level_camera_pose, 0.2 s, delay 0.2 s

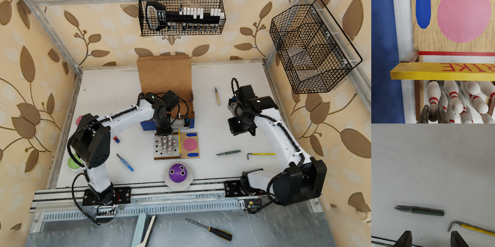R 212 745 374, -6 98 17, 95 0 30, 40. L -86 814 394, 16 99 0, 6 -1 -100, 11. Camera 889, -1 88 48, 100 1 0
R553686343494598517595500530040 L479703348516599500506499400011

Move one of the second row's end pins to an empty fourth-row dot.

R553686343494598517595500531040 L475685348517599500499500400000
